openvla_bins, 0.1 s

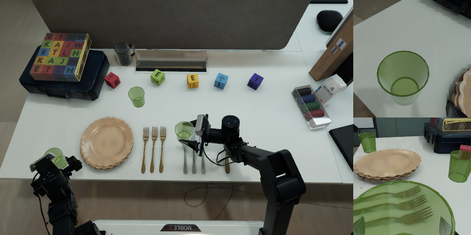R 29 58 928, -97 -10 23, 20 -86 46, 67. L -442 179 865, -54 -36 76, 78 -56 29, 87. Camera 958, -1 -47 -88

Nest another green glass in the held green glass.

128 128 128 128 128 128 77 124 127 135 128 128 128 254
